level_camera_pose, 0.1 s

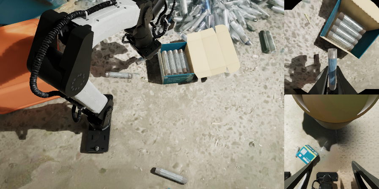R 124 442 -277, 44 90 -1, -2 0 -100, 94. L 21 648 448, 19 98 9, 61 -4 -79, 20. Camera 750, 0 91 42, 100 0 0
R531611181544590499498500400094 L505662362519598509561496421020

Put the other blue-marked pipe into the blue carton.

R531611181544590499499500400094 L512659365513598518583499444007
